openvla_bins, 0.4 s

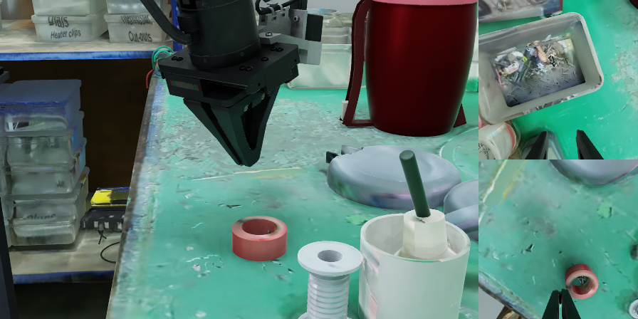R 6 -9 535, 19 85 49, 74 20 -64, 5. L 51 -287 1062, 40 90 19, -31 33 -89, 29. Camera 256, -1 -94 -35

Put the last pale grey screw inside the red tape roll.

134 150 116 128 128 128 6 128 128 128 128 128 128 84
